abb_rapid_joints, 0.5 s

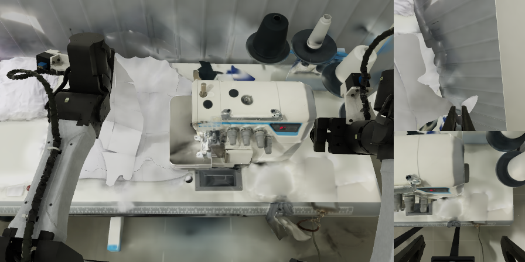R joints -14 78 99 -85 -6 -11, 275 -278 309, 46 0 -89, -2 -100 -1, 93. L joints -5 88 84 -23 -15 -80, 472 232 316, 87 19 -45, 48 -21 85, 9. Camera -7 22 879, 45 -2 -89, 0 -100 2
T_ROB_R: MoveAbsJ [-13.8,77.8,99.0,-84.7,-6.3,-11.0], vmax, fine, tool0;
T_ROB_R: g_MoveTo 93.2;
T_ROB_L: MoveAbsJ [-5.0,88.1,83.6,-23.2,-15.0,-80.0], vmax, fine, tool0;
T_ROB_L: g_MoveTo 8.7;

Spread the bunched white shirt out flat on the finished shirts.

T_ROB_L: MoveAbsJ [-4.3,98.9,85.4,-17.1,-13.2,-79.6], vmax, fine, tool0;
T_ROB_L: g_MoveTo 0.0;
